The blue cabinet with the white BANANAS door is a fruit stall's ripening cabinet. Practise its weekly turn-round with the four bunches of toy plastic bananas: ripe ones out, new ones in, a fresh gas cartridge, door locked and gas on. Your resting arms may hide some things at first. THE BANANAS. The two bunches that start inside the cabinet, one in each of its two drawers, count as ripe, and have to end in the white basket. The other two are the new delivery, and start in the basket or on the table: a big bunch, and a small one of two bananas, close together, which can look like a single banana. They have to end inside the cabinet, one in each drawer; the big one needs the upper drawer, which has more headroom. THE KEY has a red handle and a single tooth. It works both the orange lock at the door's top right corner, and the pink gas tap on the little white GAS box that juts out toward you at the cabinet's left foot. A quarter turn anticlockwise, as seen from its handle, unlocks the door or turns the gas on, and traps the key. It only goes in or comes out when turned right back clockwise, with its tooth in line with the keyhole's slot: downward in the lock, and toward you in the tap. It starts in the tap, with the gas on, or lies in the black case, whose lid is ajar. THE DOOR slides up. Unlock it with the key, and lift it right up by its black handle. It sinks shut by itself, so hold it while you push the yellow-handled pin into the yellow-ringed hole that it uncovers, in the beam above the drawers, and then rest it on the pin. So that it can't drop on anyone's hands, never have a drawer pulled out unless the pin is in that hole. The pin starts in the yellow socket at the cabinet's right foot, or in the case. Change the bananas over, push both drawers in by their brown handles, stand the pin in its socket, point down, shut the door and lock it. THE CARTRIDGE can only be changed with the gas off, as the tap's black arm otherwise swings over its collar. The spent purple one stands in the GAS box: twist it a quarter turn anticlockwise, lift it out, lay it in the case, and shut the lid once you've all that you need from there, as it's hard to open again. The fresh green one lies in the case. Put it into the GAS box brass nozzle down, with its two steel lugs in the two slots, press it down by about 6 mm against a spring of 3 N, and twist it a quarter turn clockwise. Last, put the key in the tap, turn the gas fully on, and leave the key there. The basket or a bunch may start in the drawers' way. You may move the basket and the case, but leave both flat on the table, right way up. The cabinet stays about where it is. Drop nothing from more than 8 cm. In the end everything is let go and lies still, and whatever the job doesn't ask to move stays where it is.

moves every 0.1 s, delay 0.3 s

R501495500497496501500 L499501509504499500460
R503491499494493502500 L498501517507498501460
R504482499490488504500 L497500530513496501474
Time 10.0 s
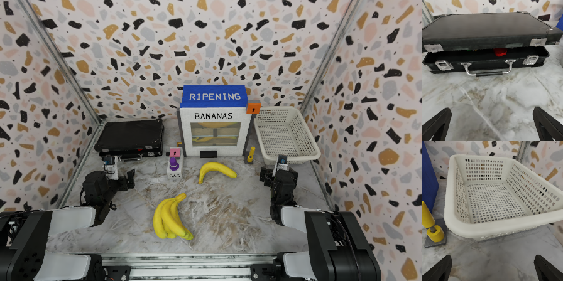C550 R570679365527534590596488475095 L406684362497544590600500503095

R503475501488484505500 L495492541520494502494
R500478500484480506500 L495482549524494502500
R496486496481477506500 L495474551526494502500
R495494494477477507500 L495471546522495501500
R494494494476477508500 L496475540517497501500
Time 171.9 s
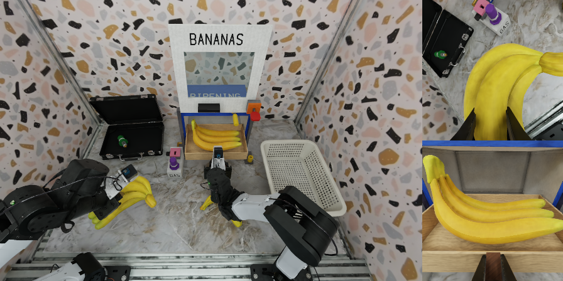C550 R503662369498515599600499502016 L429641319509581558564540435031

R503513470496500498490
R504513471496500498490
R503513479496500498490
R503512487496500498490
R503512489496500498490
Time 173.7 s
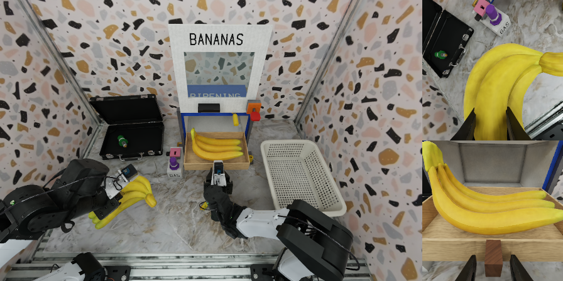C550 R503665355499518598600498502040 L429641319509581558565540435031

R505496487499501497500
R505502492498501497500
R505505496498501497500
R504503497
R503501497
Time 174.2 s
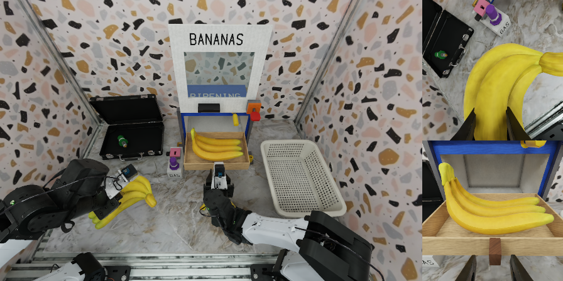C550 R503659350497517599600500503040 L429641319509581558565540435031

R503500498
R502500498
R502499498
R502499498
R502499498
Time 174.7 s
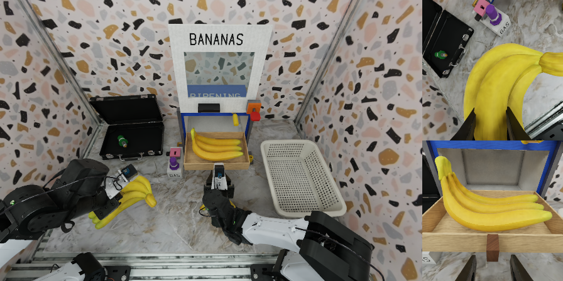C550 R503660349498518598600498502040 L429641319509581558565540435031

R502499498
R502499498
R502499498
R502500498
R502501498
R501502498
R501502498
R500502499
hold
R493487501498501499510
R485472504496503499510
R474452508493504500506
R469442510491506500500
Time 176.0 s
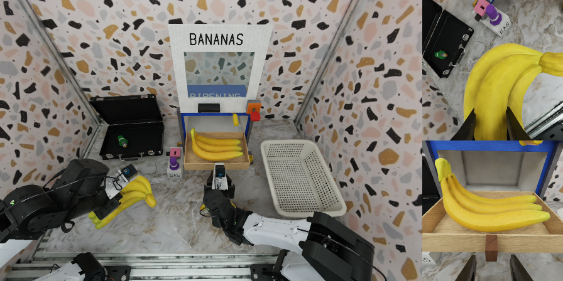C550 R504660349499518598600498502042 L429641319509581558565540435031

R467450509486507497500
R466466509482508492500
R468492509479508488500
R475508507480508487500
R483516504482507488500
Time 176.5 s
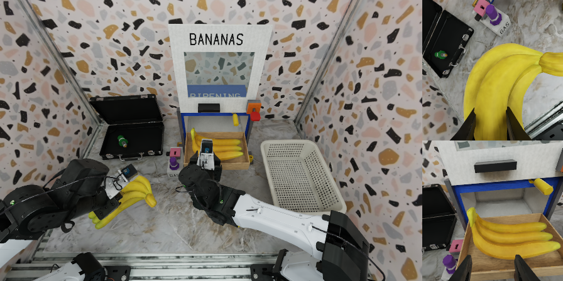C550 R490633354501523597600507497050 L429641319509581558565540435031

R488515502485506489500
R493512500488505492500
R498514503491503494500
R502517506493501494500
R502519509495500495500
